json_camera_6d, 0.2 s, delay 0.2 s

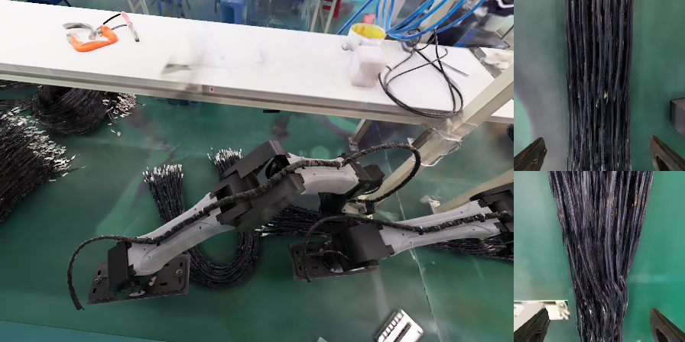R 736 207 651, 10 56 82, -13 83 -55, 93. L 217 140 659, 6 55 83, -10 83 -55, 93. Camera 706, 5 -54 -84
{"right": {"position": [0.736, 0.207, 0.651], "rotation": [0.987, 0.049, -0.153, -0.126, 0.828, -0.546], "gripper": 0.093}, "left": {"position": [0.217, 0.140, 0.659], "rotation": [0.993, 0.054, -0.104, -0.102, 0.832, -0.546], "gripper": 0.093}}

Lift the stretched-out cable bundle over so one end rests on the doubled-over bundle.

{"right": {"position": [0.731, 0.231, 0.687], "rotation": [0.987, 0.038, -0.154, -0.117, 0.829, -0.546], "gripper": 0.093}, "left": {"position": [0.216, 0.162, 0.695], "rotation": [0.993, 0.052, -0.106, -0.101, 0.833, -0.544], "gripper": 0.093}}
